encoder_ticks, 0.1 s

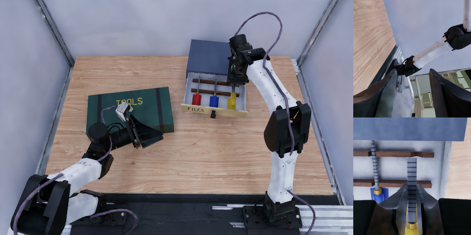R joints 15 119 116 -56 10 20, 478 -194 170, 52 -5 -85, -12 -99 -2, 12. L joints -14 66 15 51 51 -78, 223 91 208, 42 -91 1, -19 -8 98, 45. Camera -176 13 974, 52 2 -85, 1 -100 -1
2224,3406,3362,1408,2167,2271,12,1883,2799,2223,2633,2630,1158,45

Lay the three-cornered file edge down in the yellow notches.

2224,3406,3362,1401,2179,2264,0,1883,2799,2223,2633,2630,1158,46
